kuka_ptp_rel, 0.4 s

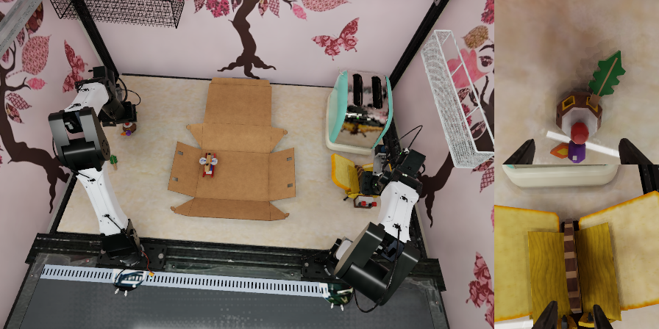R joints -32 64 40 -39 -15 -27, 247 -407 102, 52 -1 -85, -2 -100 0, 30. L joints 17 124 100 -51 0 1, 460 437 56, 25 7 -97, 26 -97 0, 69. Camera -184 -35 915, 50 1 -87, 6 -100 2

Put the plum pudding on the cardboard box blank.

R: PTP_REL {A1 0.00, A2 -0.05, A3 0.00, A4 -0.04, A5 -0.03, A6 0.00}
R: GRIP(30.4)
L: PTP_REL {A1 -0.10, A2 1.92, A3 -0.88, A4 2.94, A5 0.15, A6 0.33}
L: GRIP(69.8)
